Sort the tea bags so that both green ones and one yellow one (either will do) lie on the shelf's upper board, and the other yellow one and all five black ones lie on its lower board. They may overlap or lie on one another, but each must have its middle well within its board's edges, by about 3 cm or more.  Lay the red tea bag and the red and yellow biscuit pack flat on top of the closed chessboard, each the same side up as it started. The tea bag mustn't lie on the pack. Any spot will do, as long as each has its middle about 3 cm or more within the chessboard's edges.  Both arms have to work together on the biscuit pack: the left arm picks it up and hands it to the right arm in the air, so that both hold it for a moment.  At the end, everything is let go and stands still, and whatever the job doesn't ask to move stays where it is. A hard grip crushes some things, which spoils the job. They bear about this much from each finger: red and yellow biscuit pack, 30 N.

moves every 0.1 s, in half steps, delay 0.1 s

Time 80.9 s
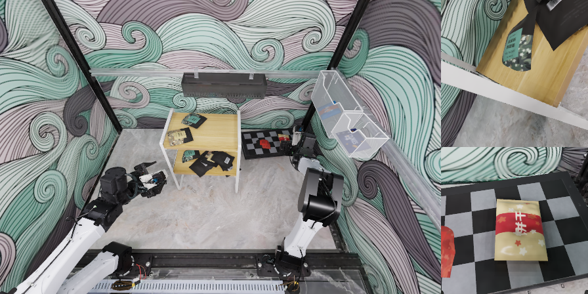C550 R590687412506552585600501492085 L439665357549540577543566439078

L487496499484536475510
L485484507487538472510
L463478518490532470505
L473486526484536470500
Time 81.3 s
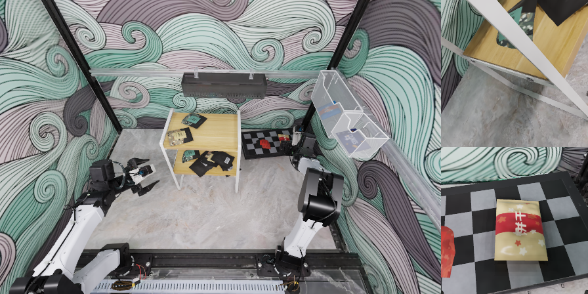C550 R590687412506552585600501492085 L431668361559543568544554428087

L494494526477544470500
L514488531475548469500
L526488533475548469500
L535494531471546470500
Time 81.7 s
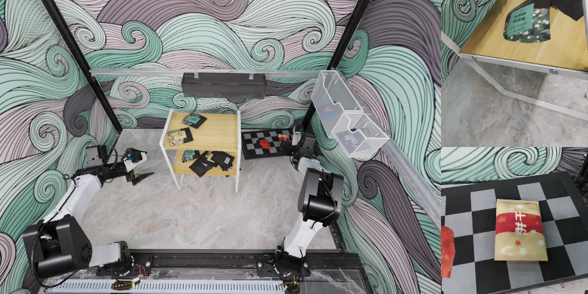C550 R590687412506552585600501492085 L427670371574544552537538415088

L545496528467544468500
L561498525468542471500
L572502519469538473500
L566500508472530477500
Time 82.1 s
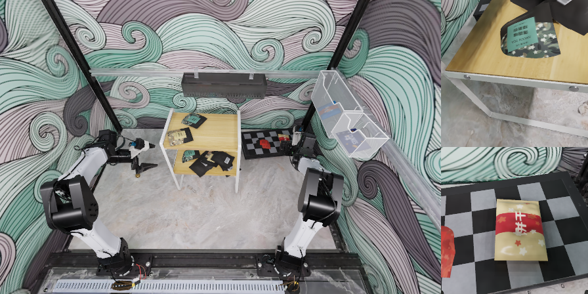C550 R590687412506552585600501492085 L432672382585543530522523405088

L557496502477522481500
L548494499480516484500
L544494497482512485500
L539494498484510485500
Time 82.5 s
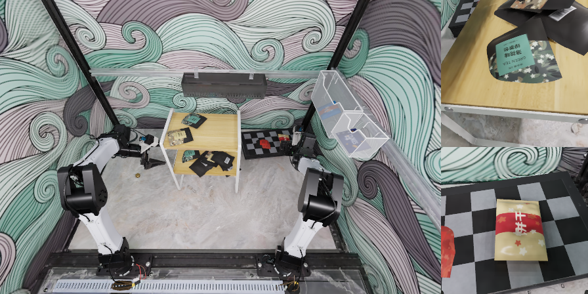C550 R590687412506552585600501492085 L440673386589541517511516402088

L530496499484508485500
L526494499483506487500
L522494498483504487500
L523494496483504487500
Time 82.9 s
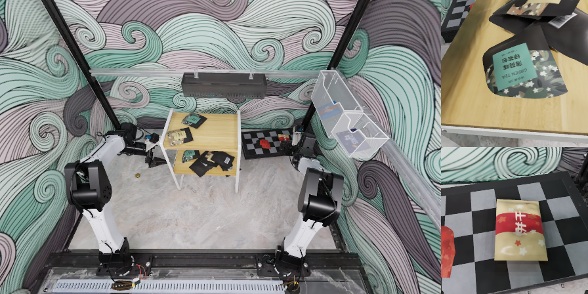C550 R590687412506552585600501492085 L445674387590541512507514401088

L523494496485504488500
L522494498485506488500
L517494496485504488500
L512492492487502489500
